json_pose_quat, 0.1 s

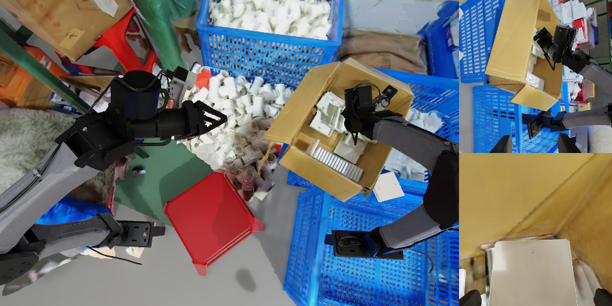R 419 -426 87, 47 -62 -63, -73 -68 13, 91. L 264 72 334, 30 -83 -47, -14 -53 84, 39. Camera 37 25 803, 31 3 -95, 4 -100 -2
{"right": {"position": [0.419, -0.426, 0.087], "rotation": [0.225, 0.838, -0.334, 0.368], "gripper": 0.091}, "left": {"position": [0.264, 0.072, 0.334], "rotation": [0.484, 0.859, 0.011, 0.167], "gripper": 0.039}}

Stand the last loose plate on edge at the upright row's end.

{"right": {"position": [0.421, -0.422, 0.070], "rotation": [0.219, 0.849, -0.332, 0.349], "gripper": 0.092}, "left": {"gripper": 0.040}}
